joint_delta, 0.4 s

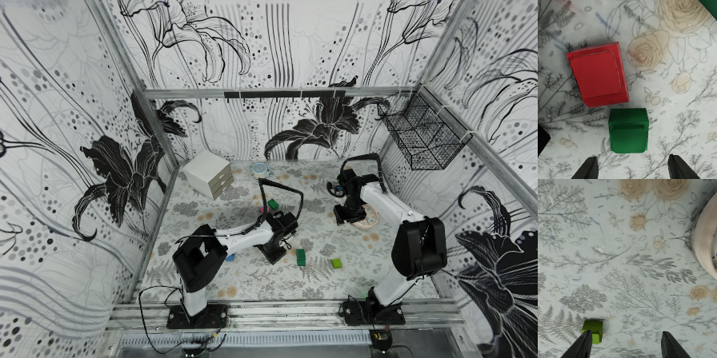R joints 11 98 77 -71 1 1, 297 -251 120, -3 -2 -100, 17 -98 1, 53. L joints -53 105 71 -57 3 -2, 194 48 52, -2 0 -100, -78 -63 1, 49. Camera -119 54 906, 64 0 -77, -2 -100 -1

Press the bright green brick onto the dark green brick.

R494498511498492494501 L500497496504497500499
